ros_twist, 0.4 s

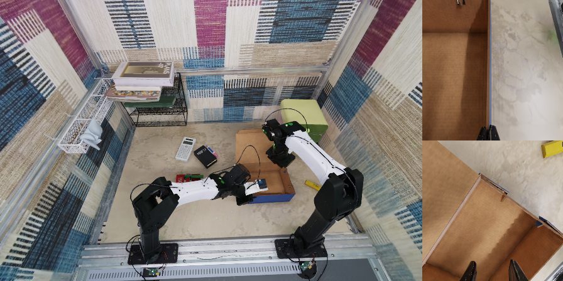R 309 -257 173, 6 -22 -97, -80 -59 9, 32. L 196 -132 95, 1 -71 -71, -100 -2 1, 2. Camera -109 46 883, 63 0 -78, -3 -100 -3

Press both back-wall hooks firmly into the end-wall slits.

right_twist: {linear: {x: -0.016, y: 0.069, z: 0.037}, angular: {x: 0.19, y: 0.15, z: 0.99}}
right_gripper: {position: 0.032}
left_twist: {linear: {x: 0.000, y: 0.000, z: 0.000}, angular: {x: 0.00, y: 0.00, z: 0.00}}
left_gripper: {position: 0.000}
